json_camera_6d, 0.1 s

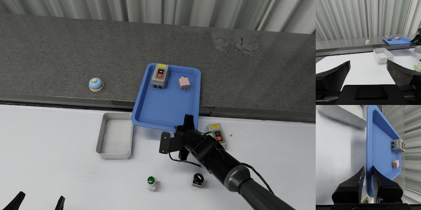R 69 91 630, -25 -15 96, 13 -98 -12, 14. L -306 248 469, 9 -73 68, 99 13 0, 100. Camera 689, 0 -58 -82
{"right": {"position": [0.069, 0.091, 0.630], "rotation": [-0.959, -0.096, -0.267, 0.133, -0.983, -0.123], "gripper": 0.014}, "left": {"position": [-0.306, 0.248, 0.469], "rotation": [0.091, -0.672, -0.735, 0.991, 0.132, 0.003], "gripper": 0.100}}

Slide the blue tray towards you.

{"right": {"position": [0.073, 0.080, 0.608], "rotation": [-0.959, -0.087, -0.271, 0.133, -0.979, -0.157], "gripper": 0.011}, "left": {"position": [-0.306, 0.248, 0.469], "rotation": [0.091, -0.672, -0.735, 0.991, 0.131, 0.002], "gripper": 0.100}}
